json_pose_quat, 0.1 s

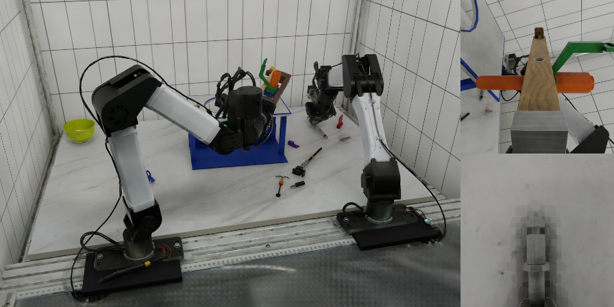R 581 -372 14, 51 1 -86, 0 -100 0, 9. L 219 -57 263, 86 -50 0, -13 -22 97, 24. Camera -759 259 685, 85 -19 -49, -22 -98 0
{"right": {"position": [0.581, -0.372, 0.014], "rotation": [0.003, -0.964, -0.001, -0.266], "gripper": 0.009}, "left": {"position": [0.219, -0.057, 0.263], "rotation": [0.561, 0.654, 0.271, 0.428], "gripper": 0.024}}

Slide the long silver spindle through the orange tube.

{"right": {"position": [0.577, -0.372, 0.024], "rotation": [-0.001, -0.965, 0.002, -0.263], "gripper": 0.000}, "left": {"gripper": 0.000}}
